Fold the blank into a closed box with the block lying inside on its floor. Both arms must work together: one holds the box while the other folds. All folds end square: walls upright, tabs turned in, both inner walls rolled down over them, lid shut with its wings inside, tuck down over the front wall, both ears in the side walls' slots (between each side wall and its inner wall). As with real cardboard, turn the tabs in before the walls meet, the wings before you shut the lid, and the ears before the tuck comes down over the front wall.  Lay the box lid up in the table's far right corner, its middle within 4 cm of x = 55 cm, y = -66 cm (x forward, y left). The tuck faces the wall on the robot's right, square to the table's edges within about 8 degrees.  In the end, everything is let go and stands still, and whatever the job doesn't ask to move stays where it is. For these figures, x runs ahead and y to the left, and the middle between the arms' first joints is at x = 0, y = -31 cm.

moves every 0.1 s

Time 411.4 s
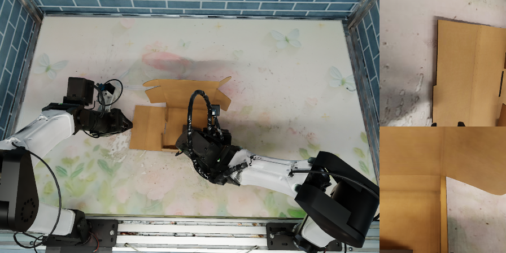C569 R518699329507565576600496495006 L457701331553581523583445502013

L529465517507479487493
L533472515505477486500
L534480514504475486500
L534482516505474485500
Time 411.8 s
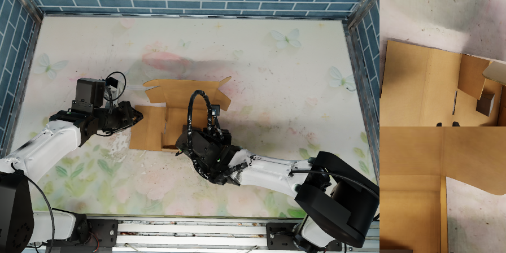C569 R518699329507565576600496495006 L467694335556574537576436513008

L533481517507473485500
L532479517508472485500
L528482516508475486492
L524486514508478487492
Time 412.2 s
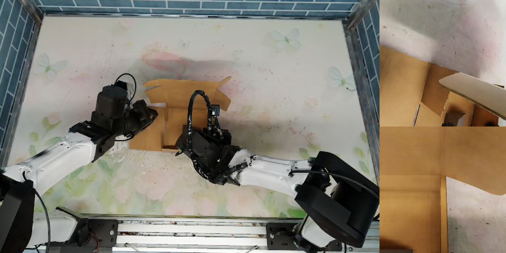C569 R518699329507565576600496495006 L478691337555566551565428523000

L522495514506483490500
L522504514504488493500
L522511515502492496500
L520510515502494497500
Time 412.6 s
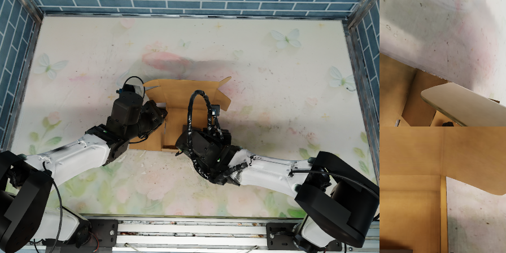C569 R518699329507565576600496495006 L484696339552564557560426529000

L518501515504496496500
L514496516508498499500
L510496515509499502500
L508496512508500503500
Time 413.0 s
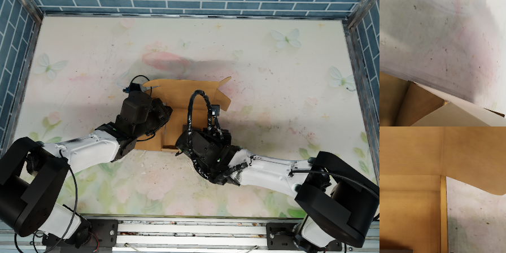C569 R518699329507565576600496495006 L487698343550563560561426528000

L507496511509501505500
L506496510509502506500
L506497509508502505500
L507496507507502503500
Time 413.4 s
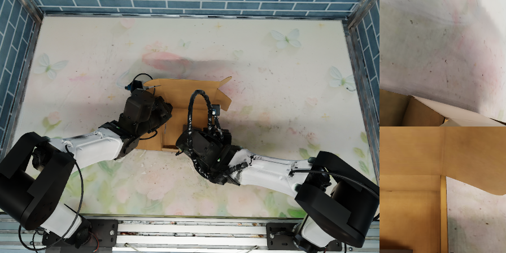C569 R519699329507565575600496494006 L487699346546563562565428524000

L509495506505502501500
L509495507505502501500
L509495508504501500500
R498500499 L507495506504501500500
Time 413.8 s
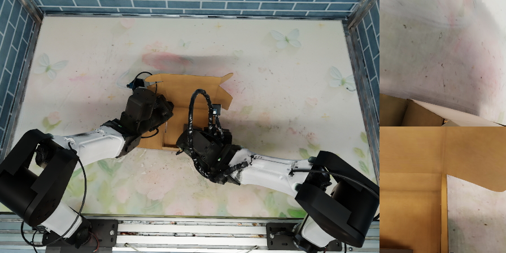C569 R519699329507565575600496494006 L488699347546562563566428523000

R498500499 L506495504504501500500
R498500499 L506495503503501500500
R498500499 L506495503503501500500
R498500499 L506494503503501500500
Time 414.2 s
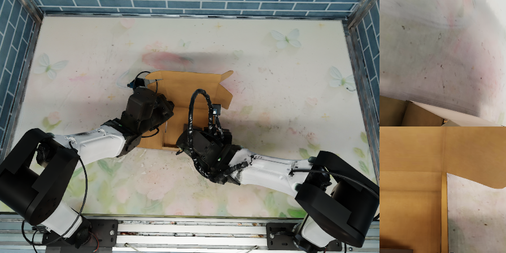C569 R519699329507565575600496494006 L488699348546562563566428523000

R498500499 L506495503503501500500
R498500499 L505495502503500500500
R498500499 L505495502
R498500499 L504495501
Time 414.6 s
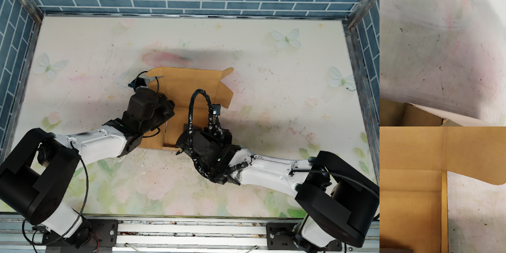C569 R519699329507565575600496494006 L489699348545562564567429522000

L504496501
L503496501
L502497500
hold
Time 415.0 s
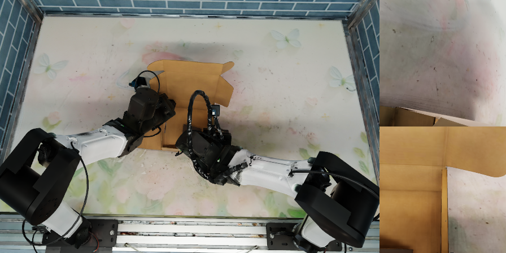C569 R518699329507565576600496494006 L490698349546561565566428521000

hold
hold
L499498492497500495500
L498496484494499492500
L489492473493498490500
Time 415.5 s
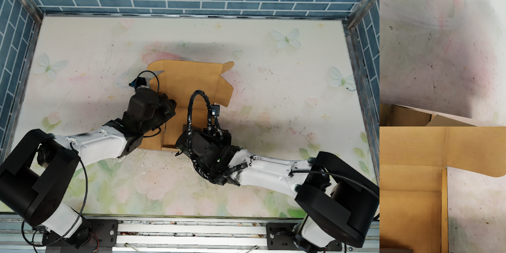C569 R518699329507565576600496495006 L490697347548560564564426521000

L479488464492497489500
L480492469492497492500
R503501501 L474497470492500496514
R503501500 L465506470491502501506
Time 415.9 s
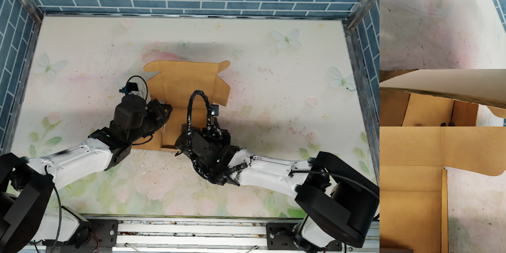C569 R518699329506565576600496495006 L486689340554555563557420521005

R503501500 L462512469490502504500
R503501500 L464517470490509508500
R503501500 L466523471489516511505
R503501500 L461530469487521514508
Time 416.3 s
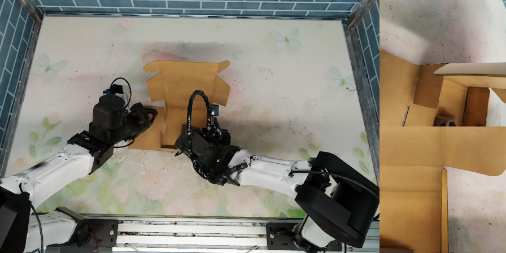C569 R518699329506565576600496495006 L475690336555561557562424520005

R503501500 L461529467486524515507
R503501500 L465523469487527515508
R503501500 L468517472488529513505
R502501500 L479517473489522509500
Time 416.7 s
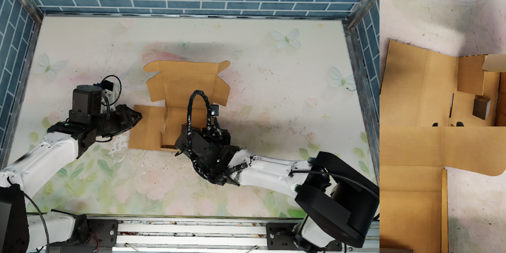C569 R518699329506565576600496495006 L463693334555571543576436509014

R502501500 L482522471487522509508
L483523470486523510508
R501501499 L485518477488517508500
R501501499 L487516482489515507505
